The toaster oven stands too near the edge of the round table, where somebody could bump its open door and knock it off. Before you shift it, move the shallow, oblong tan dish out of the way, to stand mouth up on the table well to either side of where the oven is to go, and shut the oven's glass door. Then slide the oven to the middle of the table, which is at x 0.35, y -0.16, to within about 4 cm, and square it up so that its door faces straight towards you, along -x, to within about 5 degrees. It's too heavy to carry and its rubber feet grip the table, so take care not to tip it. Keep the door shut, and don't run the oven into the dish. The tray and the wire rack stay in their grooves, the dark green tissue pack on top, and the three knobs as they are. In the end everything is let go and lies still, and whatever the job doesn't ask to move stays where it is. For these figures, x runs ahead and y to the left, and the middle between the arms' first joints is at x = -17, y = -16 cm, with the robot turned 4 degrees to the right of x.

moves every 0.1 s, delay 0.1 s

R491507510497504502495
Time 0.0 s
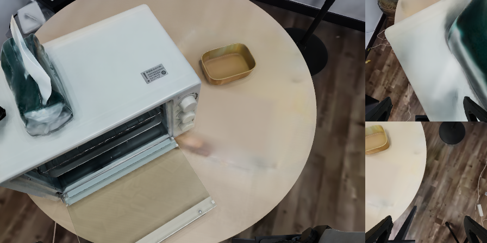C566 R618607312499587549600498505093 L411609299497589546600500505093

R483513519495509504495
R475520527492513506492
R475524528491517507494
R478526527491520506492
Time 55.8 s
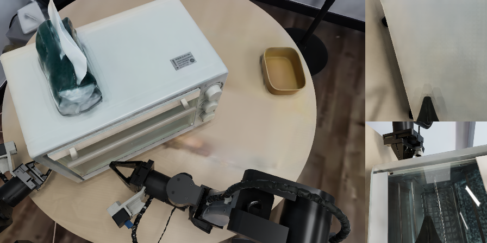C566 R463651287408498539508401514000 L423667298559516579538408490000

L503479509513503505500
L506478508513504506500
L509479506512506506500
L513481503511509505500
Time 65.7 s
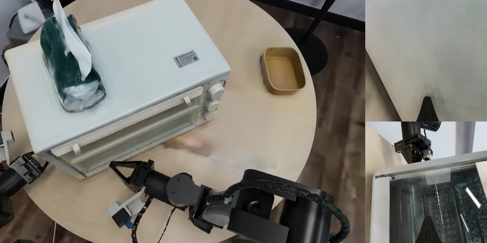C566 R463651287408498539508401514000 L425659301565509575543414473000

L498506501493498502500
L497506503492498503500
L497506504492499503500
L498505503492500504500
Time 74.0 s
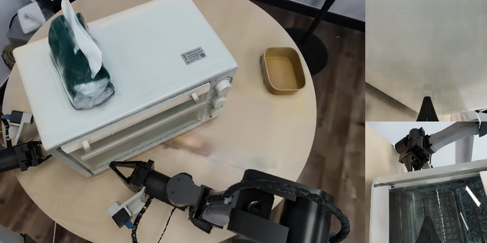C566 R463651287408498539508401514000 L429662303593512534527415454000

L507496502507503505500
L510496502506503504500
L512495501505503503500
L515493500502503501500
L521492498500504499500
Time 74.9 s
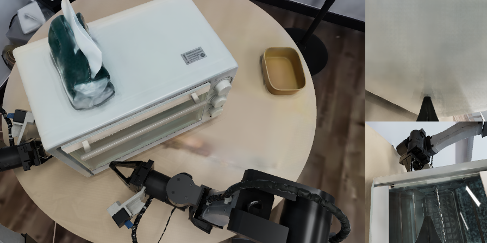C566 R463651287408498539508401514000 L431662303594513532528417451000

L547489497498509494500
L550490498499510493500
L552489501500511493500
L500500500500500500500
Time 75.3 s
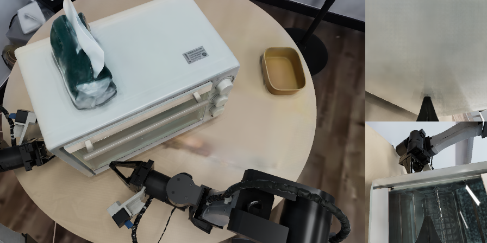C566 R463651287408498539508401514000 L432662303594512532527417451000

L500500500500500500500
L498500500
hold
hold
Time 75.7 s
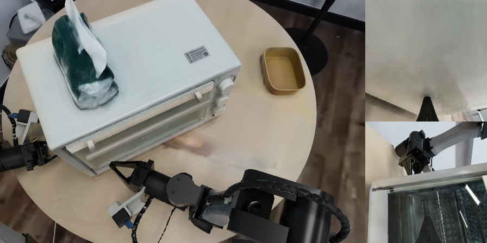C566 R463651287408498539508401514000 L433662303595511530526417451000

L502499501501501502500
L503498502502502503500
L505498502502502503500
L506497502502502502500
L513496501502504501500
L520494500501505500500
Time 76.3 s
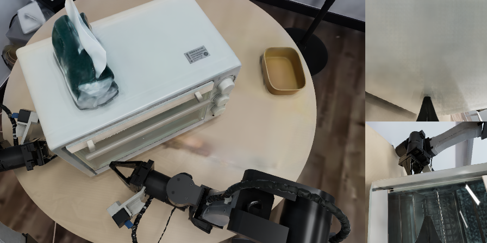C566 R463651287408498539508401514000 L433662303595512530526416452000

L526493499500506498500
L533492497499508497500
L537491497498508496500
L541490496498508496500
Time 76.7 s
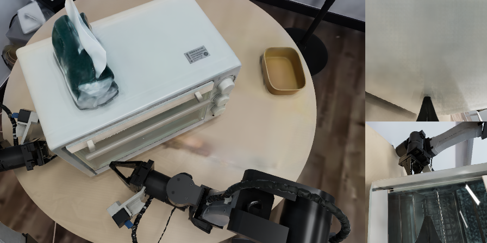C566 R463651287408498539508401514000 L433662303595512530526416452000

L546491498500509495500
L550492500501509494500
L500500500500500500500
L500500500500500500500
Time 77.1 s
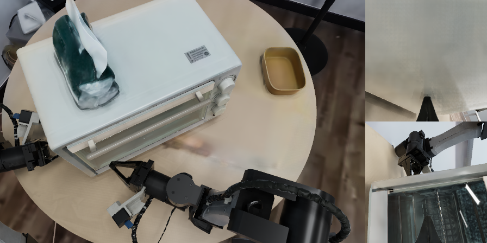C566 R463651287408498539508401514000 L432663302594512531526416453000

L505497500
L504498499
L499498500
L498498500
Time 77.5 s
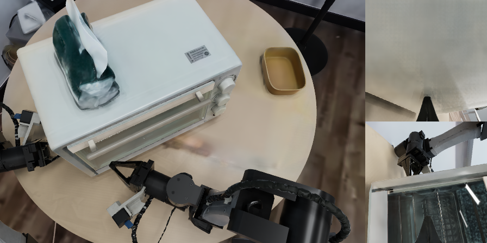C566 R463651287408498539508401514000 L434662302595511528524416452000

L498499501
L498499501
R499503499493498502500 L495499499500497503500
R498506497486495503500 L492499497500494506500
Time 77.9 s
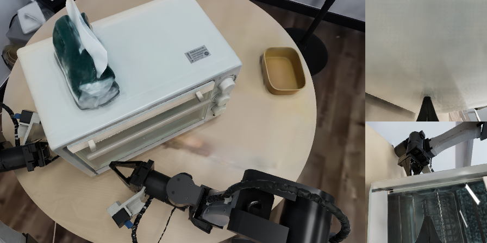C566 R463651287408498539508401515000 L434662302595511529524415453000

R497508496480494504514 L493499497500493509500
R497511495476493504509 L495498499500494511500
R496512494474493504513 L497500502499494511500
R496512496473493504505 L498503502497493510500
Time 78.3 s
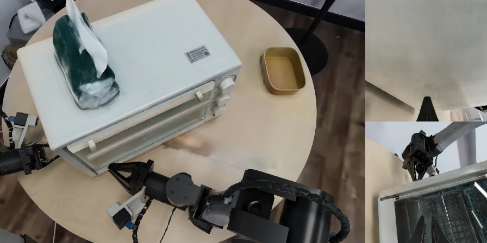C566 R462653284406501534511407534011 L433661300592519535534417455000

R496511497472493504513 L498504502496491509500
R496511497472493504509 L497503504497490508500
R495512497471493504513 L496502506498489507500
R495513496471493503509 L495502508499488506500
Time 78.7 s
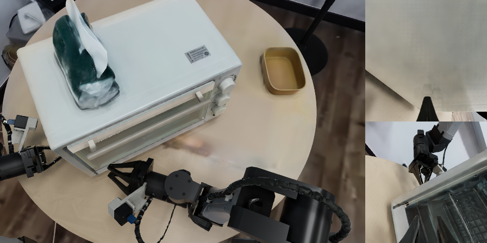C566 R461654283404504528513418556027 L433661299587527541543417463000

R495514496471493503513 L495502508500487505500
R495517496471493502509 L495501509501487504500
R496518496470493501514 L494499510503487503500
R496519495470493500509 L494498511504487502500
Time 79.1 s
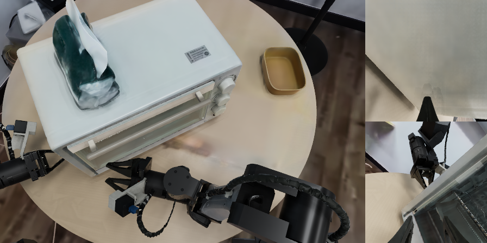C566 R460655282402505521513436576044 L434662298581530550548417472000

R497518494470493500511 L494496511505488501500
R497518494471493500506 L493495512506489501500
R498518493470493500500 L493493513507490500500
R498518493470493500500 L493492512508491500500
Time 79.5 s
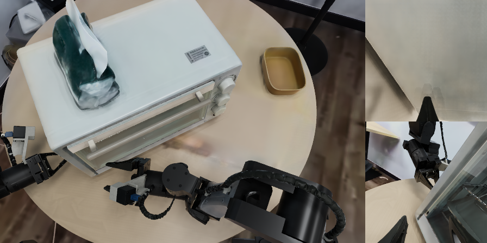C566 R459657280401507514510455589055 L434663298576530557549416478000

R497517493470493500500 L495491512509493500500
R497516493471493499500 L496489513510494500500
R495515497475494499500 L497488512511496500500
R494514500480495499500 L498486512511498501500
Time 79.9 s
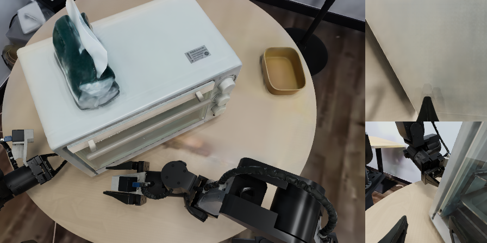C566 R459659278401508506505480598055 L433665298572527563548414482000

R493515502483496498500 L499485511512499501500
R496515502487497498500 L500486509511500501500
R498513501491498497500 L501488506509501501500
R500512501494499497500 L501488506509502502500
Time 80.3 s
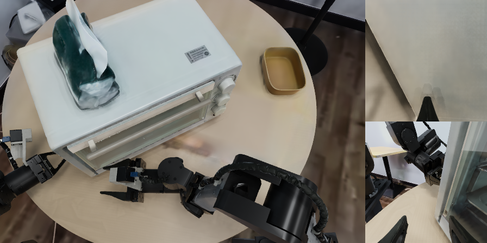C566 R457660279400508502502494600055 L433664300571524567547414481000

R500511501496499497500 L502489505508502502500
R500511501497499498500 L502489505508502502500
R500510502498499498500 L501491504507502502500
R500510502 L500493503506501502500
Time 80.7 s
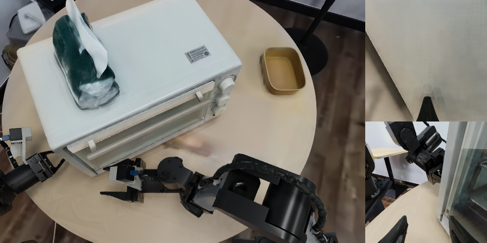C566 R456661278400509501501497600055 L433663300571523567547414479000

R501506501 L499494503505501502500
R500502500 L499496502503500502500
L500498501
hold
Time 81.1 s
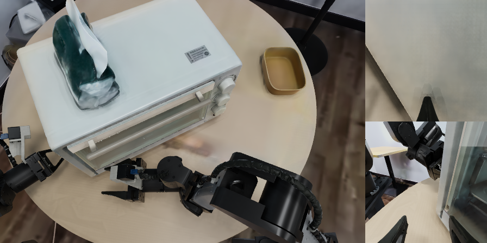C566 R457663279401510500500498600055 L433661301572521567548416475000

hold
hold
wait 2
R499497504501503502500 L501502501
R498493507503505504500 L503503502
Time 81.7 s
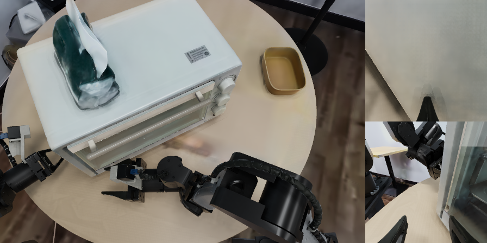C566 R457663279400510500500498600055 L433661301572520567548416474000

R496493511503505504500 L504502503
R495492513503504504500 L503500504501500501500
R496490514503504504500 L503498504502501501500
R499491514503505503500 L505496504503503501500
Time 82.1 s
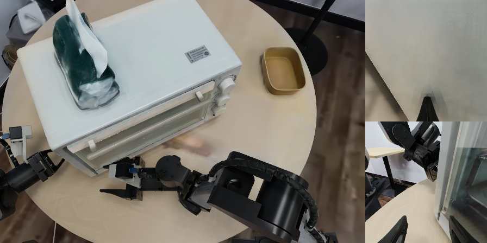C566 R455663281400509502502497600055 L434661301571520567548416475000

R501491516503507503500 L507494504504505501500
R501490519503509503500 L510491504506506501500
R501488524504511504500 L512488504507508502500
R501486529504513504500 L515486504509510502500
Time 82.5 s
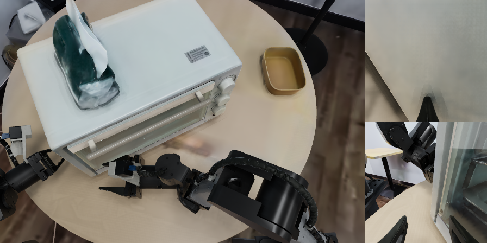C566 R455662281400508503502497600055 L434661302571520568548416475000

R502484533504514505500 L516485504509511502500
R502483536505516505500 L518483504510512502500
R501482539505517505500 L518483506511513502500
R501482542505518505500 L518482508511513501500
R500481543505519505500 L518482510511514501500
R499482545505519505500 L518483511511514501500
R499482546505519505500 L519483511511514500500
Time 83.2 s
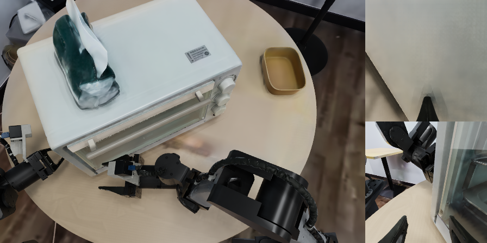C566 R455662282400508503503497600054 L434661302571520567548416475000

R500500500500500500500 L500500500500500500500
L500500500
R501499502 L502499494
R501500502 L502500494
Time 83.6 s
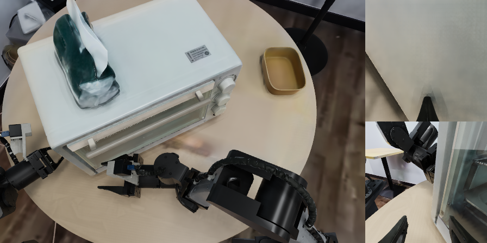C566 R454662282400508503502497600054 L434661302571520568549417474000

R501499503 L501500496
R501499503 L500501498
R501499503 L500502498
R501500502 L500501499
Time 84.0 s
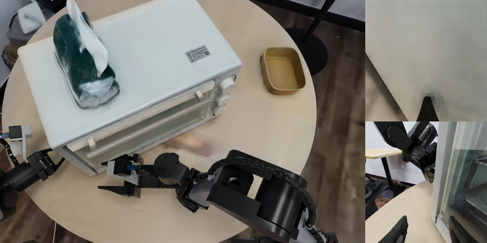C566 R454662282400508503502497600054 L434661302571521568548416475000

R501499502 L500501499
R501500502 L494504500501499504514
R501500502 L489507502503496509509
R501499502 L485508505505494513515
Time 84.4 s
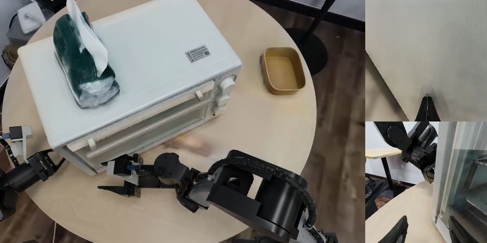C566 R454662282400508503502497600054 L434662301570522568550417475011

R501500502 L483508508506492517507
R501500502 L481509510506490519514
R501500502 L480510511507488520509
R501500502 L479509513508487521514
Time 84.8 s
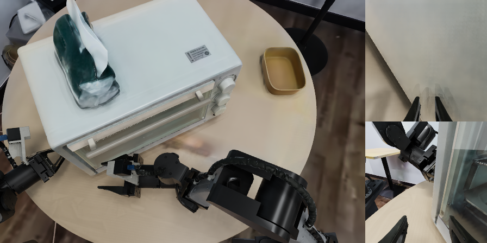C566 R454662282400508503502497600054 L431664302562528573563426475025

R501500502 L479508514508487522509
R501500502 L478504517509487523514
L479502518510487524509
L480501517510487524514
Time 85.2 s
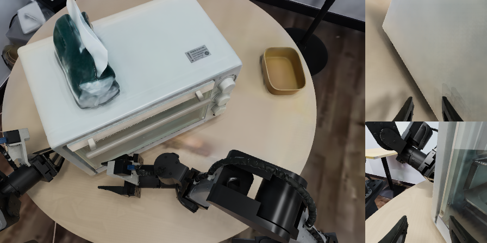C566 R454662282400508503503497600054 L427668305549535580577440479043

L481500516510487522509
L482498515508489518505
L483497515508489517500
L485497515508489518500
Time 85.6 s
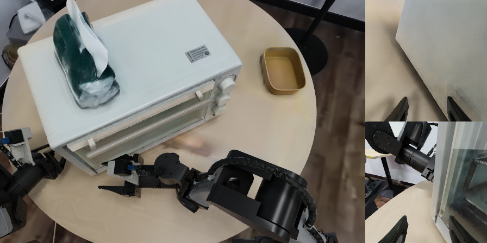C566 R454662282400508503503497600054 L424668307536537586588456482051

L490498514508489518500
L491497514508488518500
L490494513507489514500
L487492511507490510500
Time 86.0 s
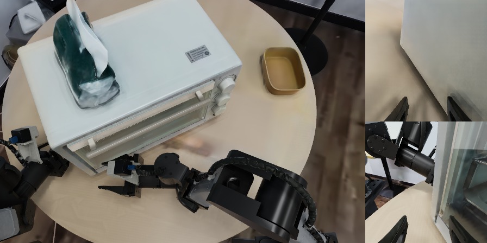C566 R454662282400508503503497600054 L425670309527538588594468485051

L487492509506493507500
L490494506504495504500
L493495504503496503500
L494495504503496503500
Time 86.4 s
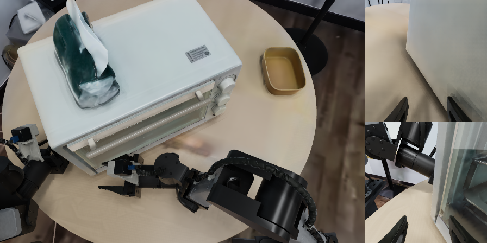C566 R454662282400508503503497600054 L423669311521537591596474489051

L495496503502497502500
L498497502
hold
hold
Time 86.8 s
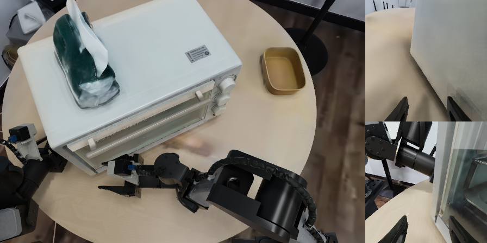C566 R454662282400508503503497600054 L421668311517536592597476491051

hold
hold
R499498502501501501500 L503498503501500500500
R499497504502502503500 L505498506502500500500
R499496506502503503500 L505495507503501500500
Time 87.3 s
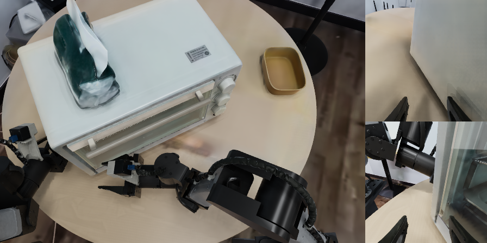C566 R454662282400508503503497600054 L422668312518536592597477491051

R499496507502504503500 L503493507504501499500
R499495509503505503500 L505485509506503499500
R499494511503506503500 L508480512508505498500
R499494513503506503500 L512475514510507498500
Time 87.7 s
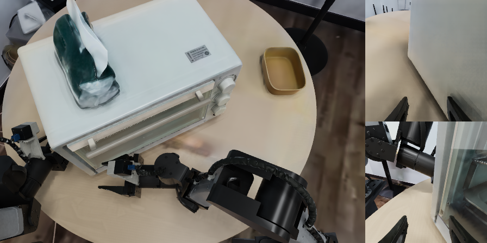C566 R454662282400508503503497600054 L423667312517534592597478490051

R499493515503507504500 L516468516513509498500
R499492517503508504500 L520465517514511498500
R499492519503508504500 L524462517516514498500
R499491520503509504500 L526461518516515499500
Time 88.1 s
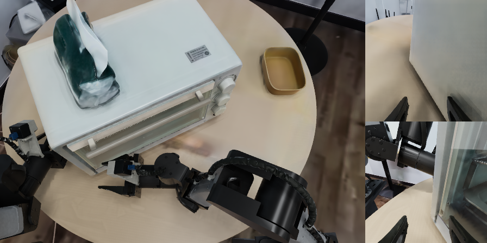C566 R454662282400508503503497600054 L422665314515531594597479491051

R498491522503510504500 L528461518516517499500
R497491523503510504500 L528463518516518499500
R497491524503511504500 L529465518515518499505
R496491526503511504500 L531466517515519499505
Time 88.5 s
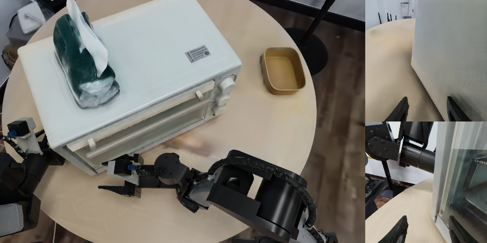C566 R454662282400508503503497600054 L421664316514529595598480492052

R495491527503512504500 L532467516514520499500
R495491528503512504500 L534468516514521499500
R494491529503512504500 L535468516514522499500
R493491530503513504500 L536469516514522499500
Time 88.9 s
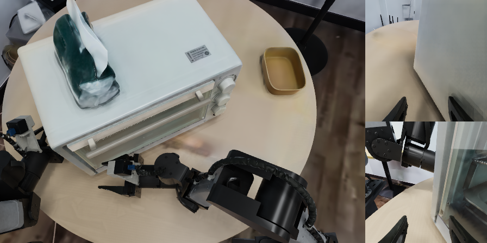C566 R454662282400508503503497600054 L420664317513528595598481493054

R493491531503513504500 L537469515513523499500
R492491532503514504500 L538470515513523499500
R492491533503514504500 L539470515513523499500
R492491534503514504500 L539471514513524498500
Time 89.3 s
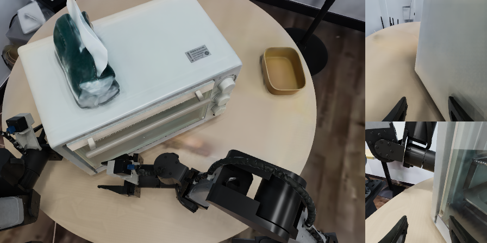C566 R454662282400508504503497600054 L419664319512528595598482492055

R492491534503514504500 L540472514513524498500
R492491534503514504500 L541472513512524498500
R493491535503514504500 L542473512512525498500
R493491536503515503500 L542473512512525499500
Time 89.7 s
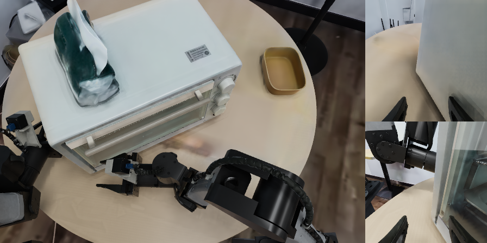C566 R453662283400507505504497600054 L418663321512526596598483492055

R493491536503515503500 L543474512512525498500
R494491536503515503500 L544475511511526498500
R494491537503515503500 L544475511511526498500
R493491537503516503500 L545475511511526498500
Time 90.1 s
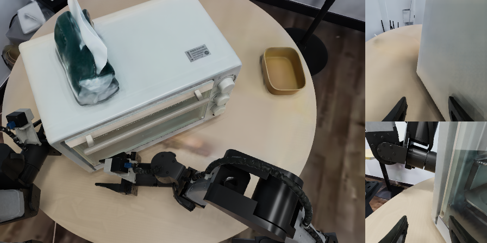C566 R452662284400507505505497600054 L418663322512525596598484491055

R494491538503516503500 L546476511511526498500
R494491538503516504500 L546477510511527498500
R494491538503516504500 L547477510510527498500
R494491539503516504500 L548478509510527498500
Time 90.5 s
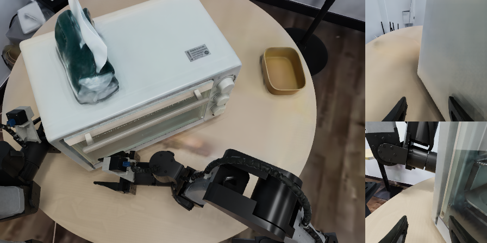C566 R451662285400507506506496600054 L417663324513524596598485491055

R495491539503516503500 L549478509510527498500
R495491539503516503500 L549479508510528498500
R495491540502516503500 L550480508509528498500
R496491540502516503500 L550480508509528498500
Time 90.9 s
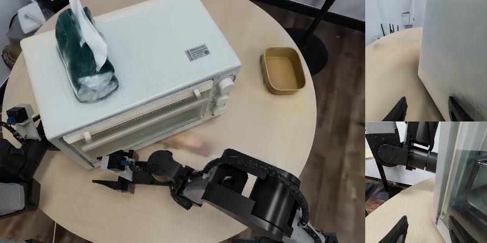C566 R450662286401507508508496600054 L417663326513523596599486490055

R496491540502516503500 L551481507509528498500
R496491540503516503500 L551482507508529497500
R496491541503517503500 L552482507508529497500
R497491541503517504500 L552483507508529497500
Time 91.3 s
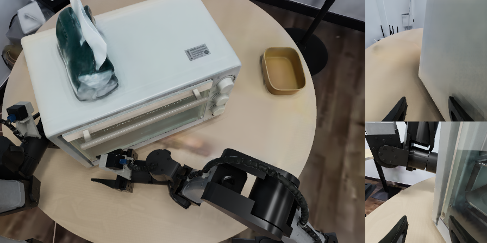C566 R450662287401508509508497600054 L417662327513522597599487489055

R497491541503517504500 L553483506508530497500
R497492542503517503500 L553484505507530497500
R497491542503517503500 L554484505507530497500
R498492542502517503500 L555484504507530497500
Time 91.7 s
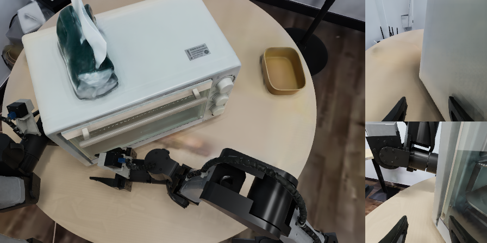C566 R449662288401507510510496599054 L416662329514521597599488488055

R498492543502517503500 L555485504507531497500
R498492543502517503500 L556486504507531497500
R498492543503517503500 L556486504507531497500
R499492544503518503500 L557486503506531497500
